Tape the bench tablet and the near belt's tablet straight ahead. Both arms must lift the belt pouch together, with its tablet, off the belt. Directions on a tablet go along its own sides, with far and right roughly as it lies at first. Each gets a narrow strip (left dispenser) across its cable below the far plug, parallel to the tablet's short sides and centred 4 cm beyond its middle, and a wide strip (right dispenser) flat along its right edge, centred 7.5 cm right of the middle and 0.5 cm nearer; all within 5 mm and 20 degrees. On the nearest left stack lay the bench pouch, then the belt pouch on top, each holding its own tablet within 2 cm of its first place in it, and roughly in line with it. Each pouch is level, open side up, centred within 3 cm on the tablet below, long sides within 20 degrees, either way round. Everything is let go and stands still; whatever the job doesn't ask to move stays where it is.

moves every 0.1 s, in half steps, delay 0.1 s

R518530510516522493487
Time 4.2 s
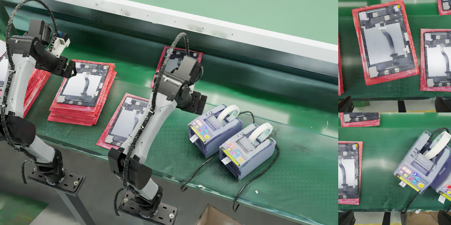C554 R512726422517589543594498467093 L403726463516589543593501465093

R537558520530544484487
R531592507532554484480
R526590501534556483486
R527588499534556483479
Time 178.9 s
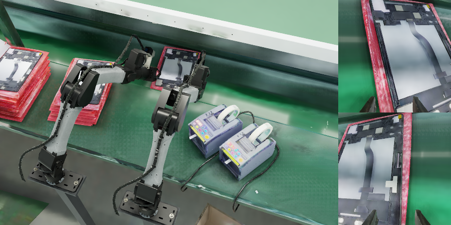C554 R522791505496561579595526485043 L482793519551564558585473455043

L503490505507498497500
L503490505507498497500
L504490503506498499500
L504490503504498499500
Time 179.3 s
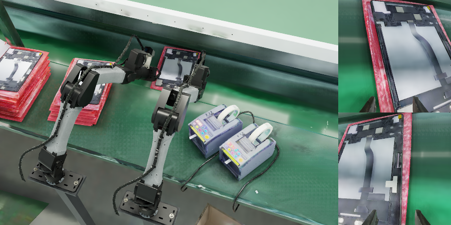C554 R522791505496561579595526485043 L482793519551563559585474455043

L504490503
L504490503
L504490503
L504490503
L503490505
L503490505
L502490502
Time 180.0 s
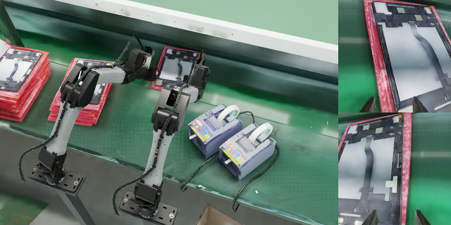C554 R522791505496561579595526485043 L482792520550563559586474455043

L502492502
L502492502
R501508506 L502500500
R501516513 L500508500
R502524519 L498514498
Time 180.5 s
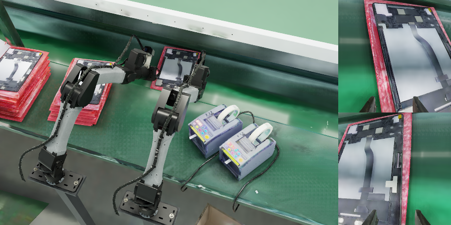C554 R522791505496561579595526484043 L482792520550562560586474455043

R501526523 L497520495
R502518521 L499518496
R500510520 L498516498
R502506521 L500518500
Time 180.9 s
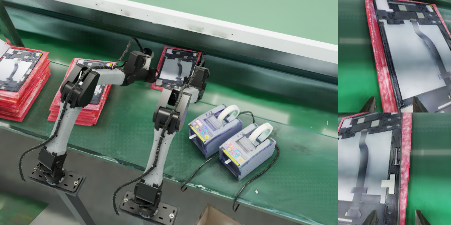C554 R522796506495563578595527484043 L481794519550562560586474455043

R502502519 L500516500
R503506515 L500520498
R504506511 L500520498
R504508511 L502520498
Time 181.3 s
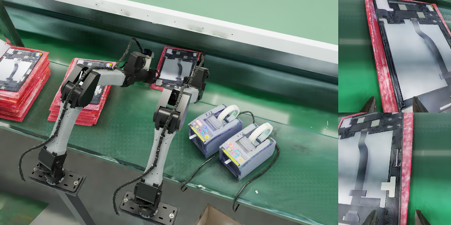C554 R522797507495562578595526485043 L481795519550562560586474455043

R502508511 L502522498
R502506511 L500518498
R502504509 L500514498
R502504509 L500512498
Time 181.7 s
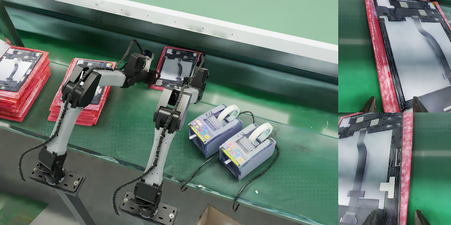C554 R522798508495562578595526485043 L481797519550562560586474455043

R502504509 L500510498
R503504507 L500510498
R503504507 L498510498
R503504507 L498510498
R503504507 L498512498
R503504507 L500510498
R503504507 L500510498
R503502507 L500510498
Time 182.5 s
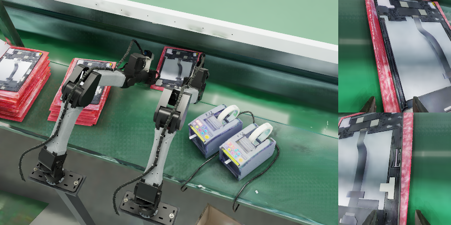C554 R522798508495562578595526485043 L481797519550562561586474455043

R503498507 L500510498
R501498504 L500510500
L498510500
L498508500
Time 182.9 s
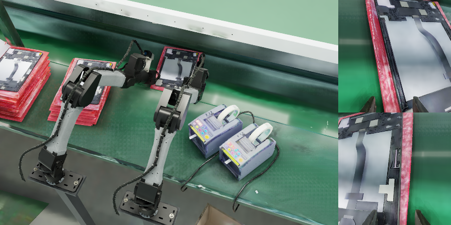C554 R522798508495562579595526485043 L481797519550562561586474455043

hold
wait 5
L503506496
R498500502 L506508493
R493500503 L512506492
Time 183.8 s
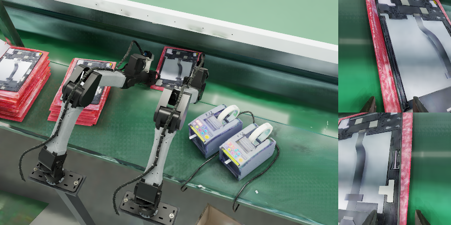C554 R522798509496561579595526485043 L481798519550562561586474456043

R487500505 L516504491
R489500504 L516502493
R489500504 L516502493
R489500502 L517500495
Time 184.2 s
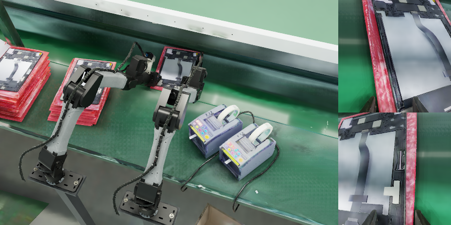C554 R520798509496561579595526485043 L483799518550561561586474455043

R492500500 L515500497
R494500499 L513500497
L511500498
L509500498
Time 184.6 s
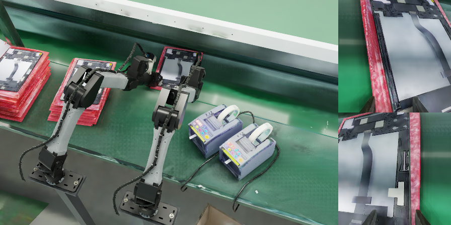C554 R519798510496561579595526485043 L484799518550561562586474456043

L509500498
R499502496 L511500498
R499502496 L509500498
R499502496 L509500498
R499502496 L509500498
L509500498
L511500498
L509500498
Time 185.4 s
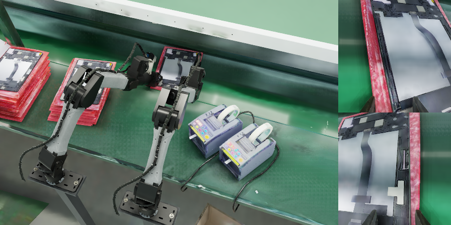C554 R519799510496561579595526485043 L484799518549561562586475456043

L507500497
L507500497
L507500497
L507500497
L507500497
L507500495
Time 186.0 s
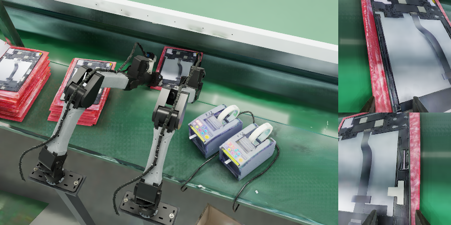C554 R519799510496561579595526485043 L484799518549561562587475457043

L505500495
L505500495
L505500495
L505500497
R467504501499490506500 L528496481499510494500
R436508505498482512500 L552492466498518491500
R407504507501472516500 L578478451497528485500
R379498511502464521500 L601466435499536477500
R385484515506464520500 L600454441503534476500
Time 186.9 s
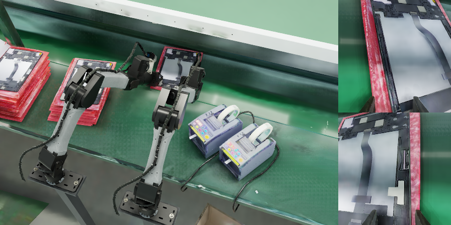C554 R519799510496561579595526485043 L484799518549562562587475457044

R390470520511464517500 L597440447507532475500
R383470512511464517500 L592442440505532475500
R376470505510462519500 L588444431505530475500
R372468496510460519500 L581444423505530475500
R369466489510460519500 L573442415505528477500
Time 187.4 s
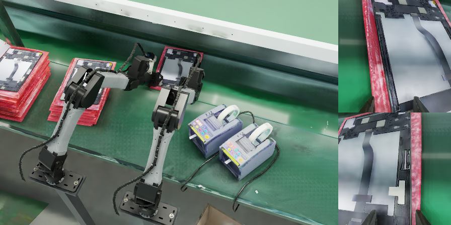C554 R518798509496560580595526485044 L484799518549560563587474457044

R367464482510460519500 L569440406505528478500
R366466478510458519500 L564438399502528480500
R364466476510458519500 L561438396502528480500
R362466475510456519500 L559438396501528478500
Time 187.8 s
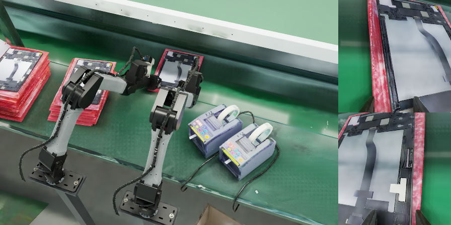C554 R516798502496561579595526485044 L482798513549559564587474458044

R362466477512456519500 L556436399503528478500
R362466477512454519500 L555434401503528478500
R364466478512454519500 L555434403505528478500
R366466478512454519500 L552436407505528478500
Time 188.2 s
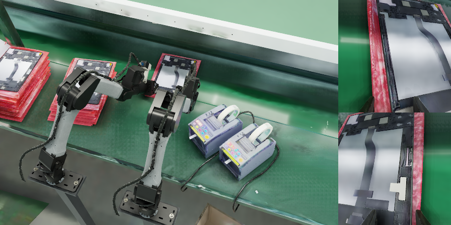C554 R513798495496561579595526485044 L479798505548560564587473459044

R367468480512456519500 L553436411505528478500
R369468483512456519500 L554436415505528478500
R374470488512456519500 L556442420505528478500
R377472493510456519500 L559444424503528478500
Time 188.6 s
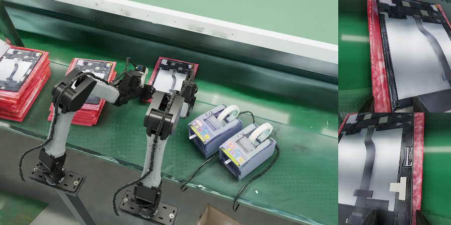C554 R510798488495562578595526485044 L475798498548560564588474459044

R385470504512456519500 L564438438505528477500
R391468514515458517500 L570434449507530477500
R410468518514464513500 L557444461506524481500
R428470520512470509500 L543452470505518485500
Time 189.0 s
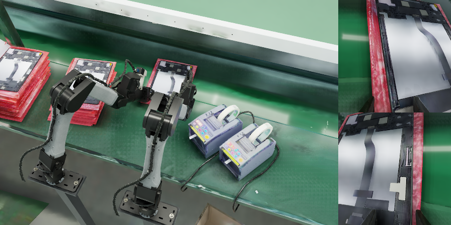C554 R509797486495562579596526486044 L474798496547560564588474460044

R456474517511478504500 L521464480504510491500
R481478514508488502500 L498476491503504496500
R500476510508492500500 L480480496502500500500
R517474508507496497500 L465484501501498504500
R522478503502496498500 L461482500499500506500
R520480500498494500500 L462480496494502507500
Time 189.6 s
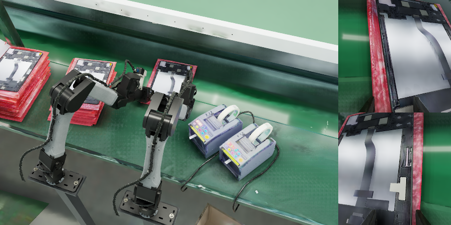C554 R509797486495562578596526486044 L474798496547560564588474460044

R525480509490500500500 L460482504492500511500
R524480521486504499500 L463482511489498512500
R523484548480508496517 L474482537488492510500
R521496568477510493517 L479484561488486508500
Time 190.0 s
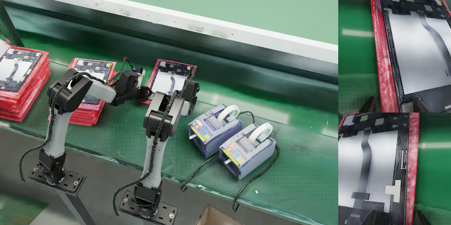C554 R512795488495565576595526484048 L472798496546565561588474460044

R517516577471512492525 L487484581492484507500
R503538572464510495516 L487500581490482508500
R502538576468510495523 L488504579492482509504
R509524586477508495516 L489496581495482505500
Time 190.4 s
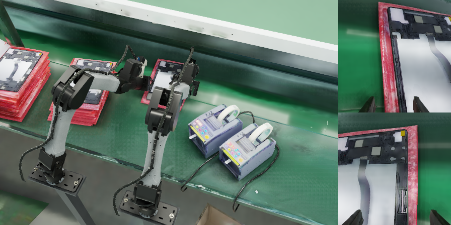C554 R514791503501571570596520479079 L474795508542567561591474466045

R510518568489506496510 L489492563502486502500
R509522547496504497500 L485494544506490499500
R505530515 L479498522504492501500
R506526509 L480496516504494501500
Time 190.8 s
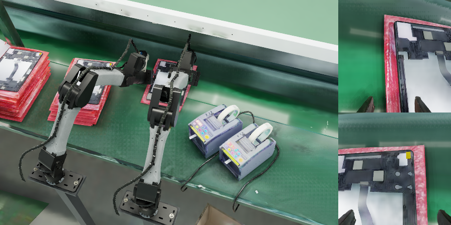C554 R514791514503573568596517478092 L476796516539568562592475470047

R500522508500500502500 L492488511506498499500
R496518509502496502500 L501484506507500497500
R496516509 L499484506507500497500
R498516510 L496484507507500497500
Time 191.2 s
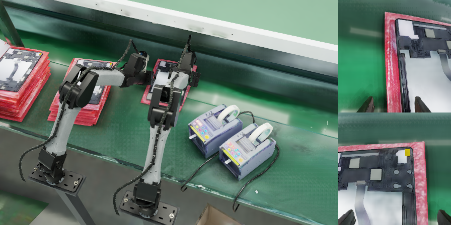C554 R514792514503574567596517477092 L476797516539568562592475470047

R498516510 L494486509
R498516510 L492486507
R498516510 L492486507
R498518510 L492488507
